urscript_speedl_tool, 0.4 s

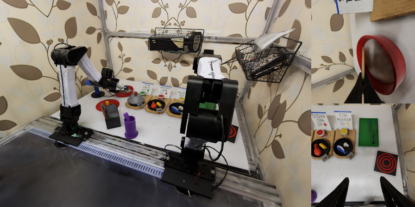R 217 332 602, 20 83 53, 94 0 -35, 68. L -271 464 1008, 31 50 81, -18 86 -47, 4. Camera 533, 0 52 85, 100 0 0

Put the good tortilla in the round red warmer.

speedl(in_tool([0.000, 0.000, 0.000, 0.00, 0.00, 0.00]), a=5) # right
rq_move(67) # right
speedl(in_tool([0.005, 0.004, 0.005, -0.16, 0.02, 0.01]), a=5) # left
rq_move(145) # left
